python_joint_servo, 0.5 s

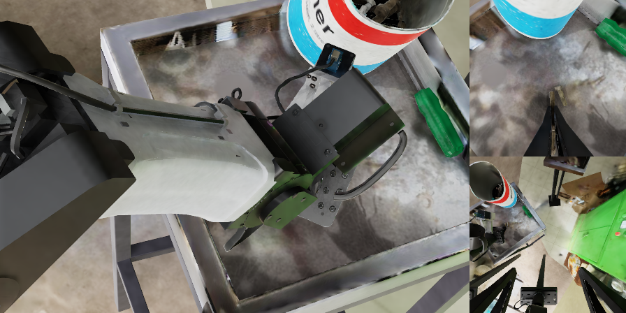R joints -12 76 98 -83 -6 -12, 276 -270 302, 48 0 -88, 2 -100 1, 95. L joints -39 113 64 -10 -16 -28, 380 -23 15, 57 -10 -82, -14 -99 3, 6. Camera -7 16 692, 49 3 -87, 27 -96 12
right.servo_j([-0.210, 1.332, 1.702, -1.454, -0.098, -0.208])
right.gripper.move(0.095)
left.servo_j([-0.685, 1.966, 1.124, -0.181, -0.278, -0.484])
left.gripper.move(0.006)

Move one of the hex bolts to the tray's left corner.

left.servo_j([-0.680, 1.960, 1.130, -0.177, -0.273, -0.472])
left.gripper.move(0.000)
